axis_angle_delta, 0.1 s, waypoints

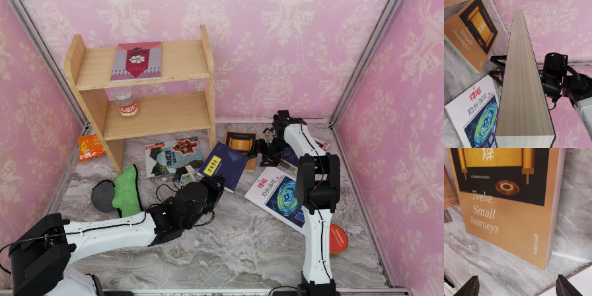R 476 -186 64, 8 53 -84, -11 -84 -54, 61. L 304 -56 203, 81 -51 -29, 15 -30 94, 11. Camera -121 -53 877, 63 0 -78, 0 -100 0

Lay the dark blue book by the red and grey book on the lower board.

right position: -0.1 0.3 -0.7; rotation: 0.39 0.84 0.37 1.2; gripper: 6.1
left position: 2.1 6.4 5.5; rotation: -0.38 -0.22 0.90 27.1; gripper: 0.0
